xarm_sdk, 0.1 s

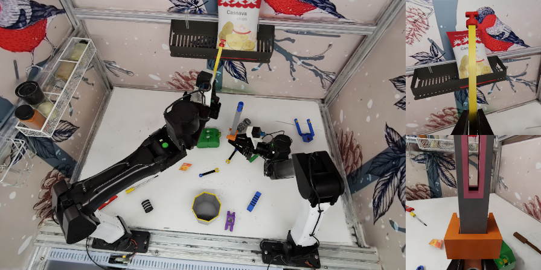R 379 -77 157, 27 96 1, 96 -27 0, 16. L 376 20 458, 96 -26 6, -26 -96 -7, 7. Camera -92 14 935, 53 3 -85, 8 -100 1
right.set_servo_cartesian([379.3, -76.5, 156.7, 8.6, -89.2, -114.2])
right.set_gripper_position(151)
left.set_servo_cartesian([376.3, 20.2, 457.5, -50.1, -84.5, -145.2])
left.set_gripper_position(71)

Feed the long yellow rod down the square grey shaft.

right.set_servo_cartesian([379.3, -76.5, 156.5, 7.0, -89.2, -112.6])
right.set_gripper_position(0)
left.set_servo_cartesian([370.4, -24.9, 506.6, -4.9, -70.2, -189.6])
left.set_gripper_position(0)
